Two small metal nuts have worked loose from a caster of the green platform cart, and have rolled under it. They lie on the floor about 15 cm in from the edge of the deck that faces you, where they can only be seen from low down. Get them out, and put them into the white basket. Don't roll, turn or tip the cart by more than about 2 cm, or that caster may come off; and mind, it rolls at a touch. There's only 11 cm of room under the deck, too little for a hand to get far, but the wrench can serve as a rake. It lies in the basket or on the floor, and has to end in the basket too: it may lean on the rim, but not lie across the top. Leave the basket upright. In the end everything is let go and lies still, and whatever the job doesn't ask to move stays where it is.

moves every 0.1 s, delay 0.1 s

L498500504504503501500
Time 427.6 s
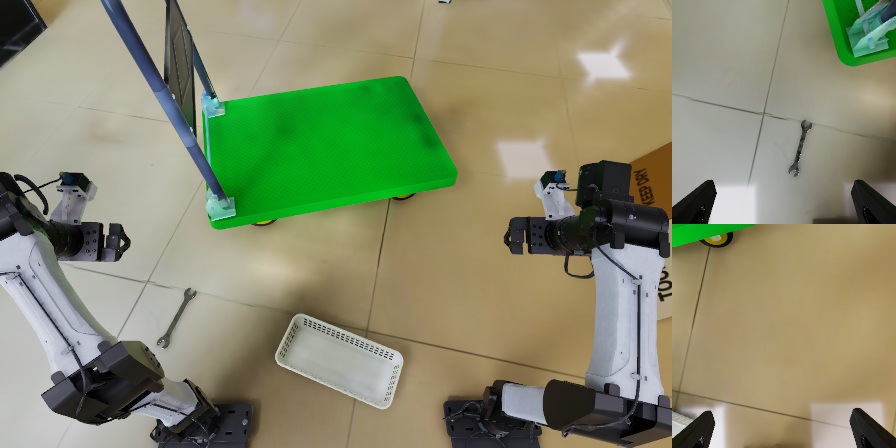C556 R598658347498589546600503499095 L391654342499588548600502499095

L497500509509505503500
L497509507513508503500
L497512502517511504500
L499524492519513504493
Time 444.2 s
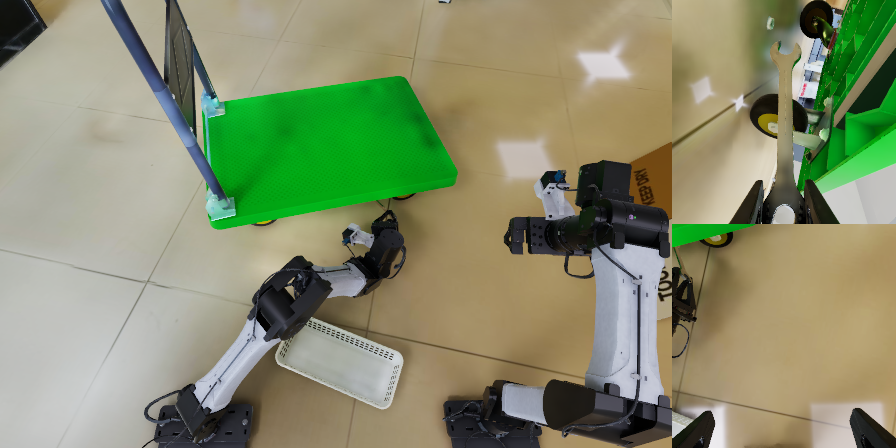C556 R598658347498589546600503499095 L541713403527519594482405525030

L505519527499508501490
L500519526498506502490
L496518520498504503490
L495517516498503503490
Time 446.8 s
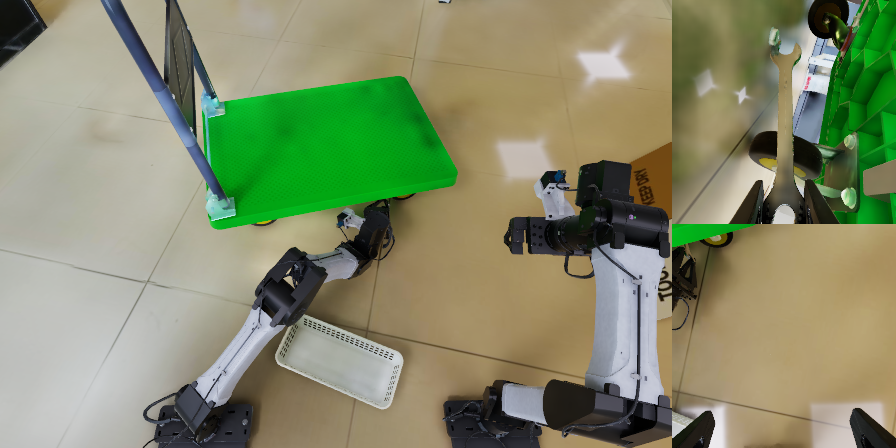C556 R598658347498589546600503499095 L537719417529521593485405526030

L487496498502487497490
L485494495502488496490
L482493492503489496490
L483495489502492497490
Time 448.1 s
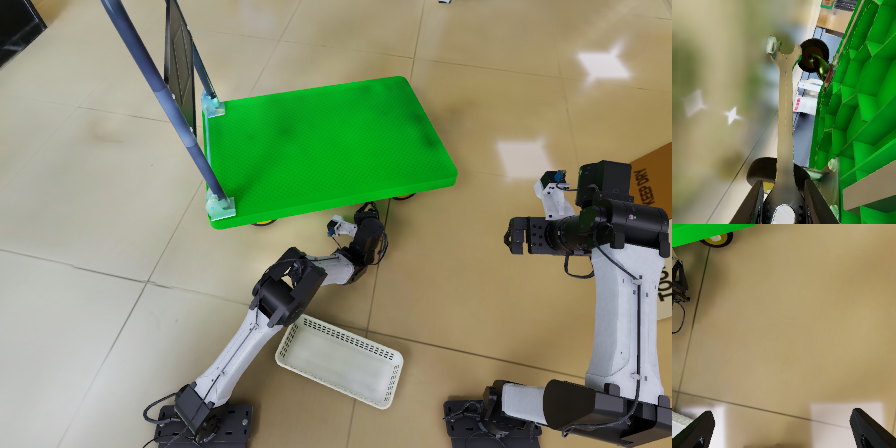C556 R598658347498589546600503499095 L527720415516518597481404521030

L498498494
L500499496
L502500497
L502500498
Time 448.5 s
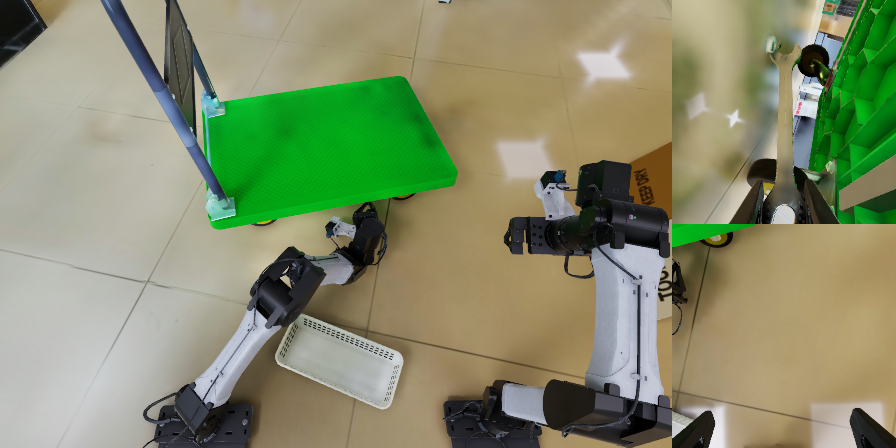C556 R598658347498589546600503499095 L526720414514520597480405522030

L502500499
L502501499
L502500499
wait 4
L502501499
L502502499500499501490
L506500496
L510498493500498501490
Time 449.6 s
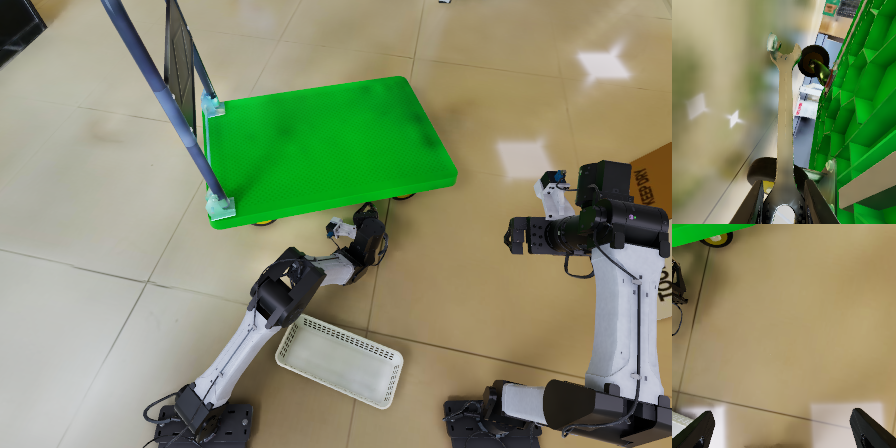C556 R598658347498589546600503499095 L527720413513520597480405522030

L519496485499501503490
L527493480499504504490
L527495471497512513490
L525497464495519521490
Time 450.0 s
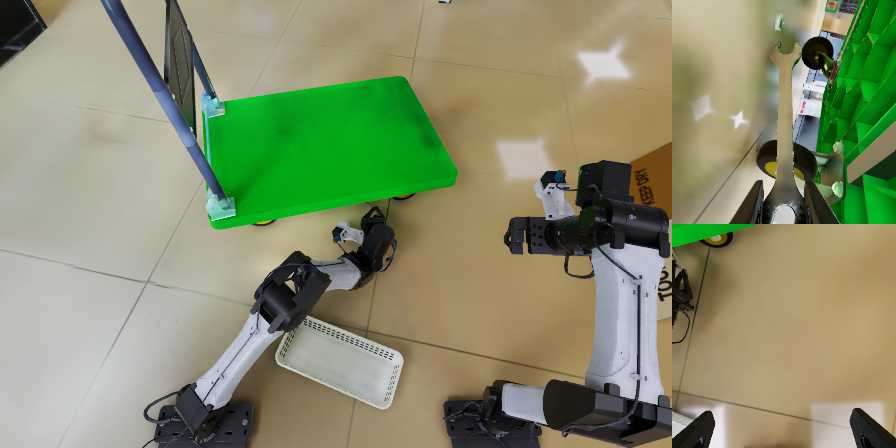C556 R598658347498589546600503499095 L534720407516523596486404525030

L507502458492527535490
L493506457491533546490
L476507460492535554490
L468507462494536559490
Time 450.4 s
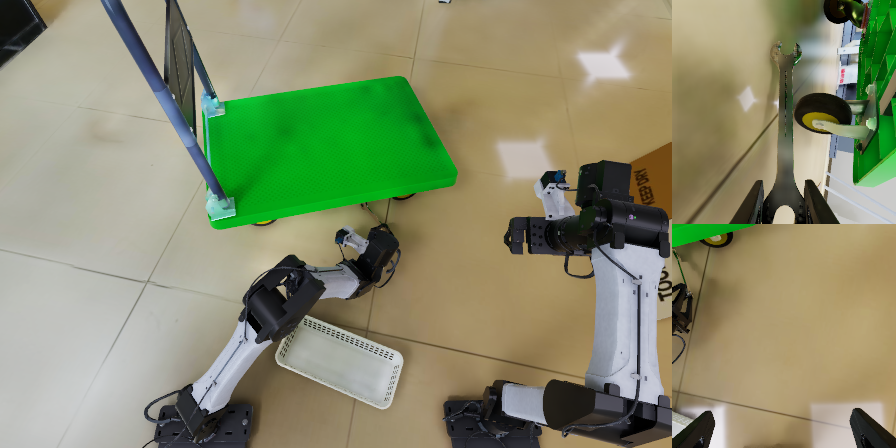C556 R598658347498589546600503499095 L534722391530544584531412535030

L461503470497535561490
L456499478500534563490
L455493487503531564490
L454491492505529565490
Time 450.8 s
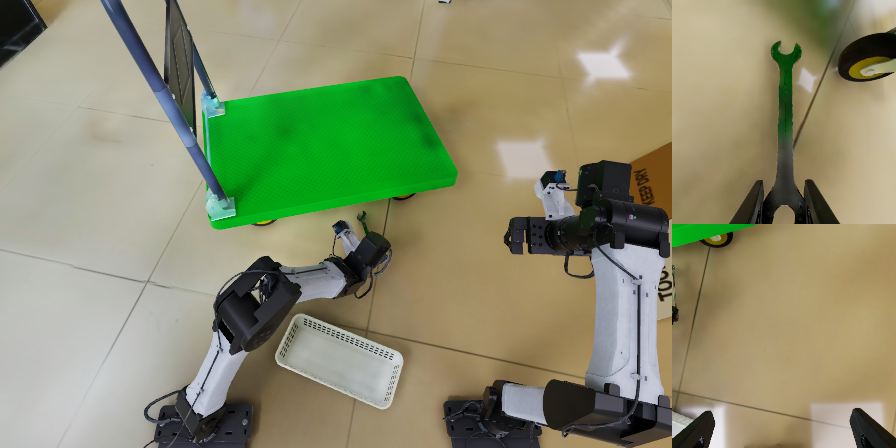C556 R598658347498589546600503499095 L524722379525566571583448519030

L456489498507527567490
L459482504510525568490
L465473512512523568490
L470470515513521568490
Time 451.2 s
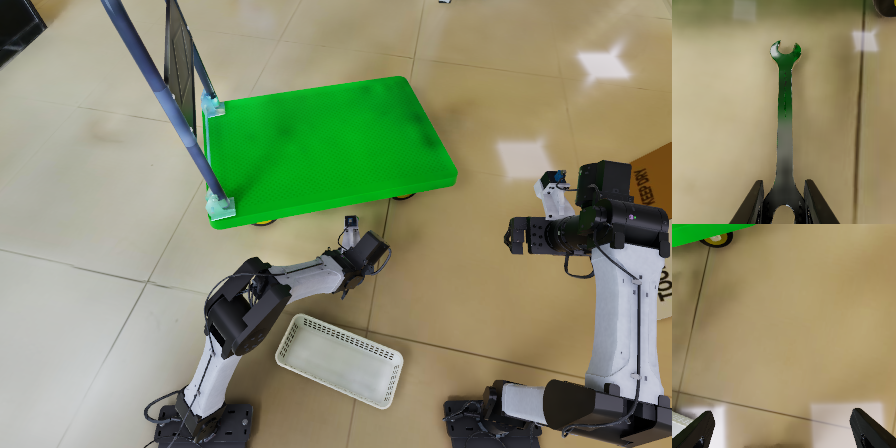C556 R598658347498589546600503499095 L512721376499573569599508493030

L477470519514519569490
L480478522513517570490
L483486526512514570490
L487487528512513567490
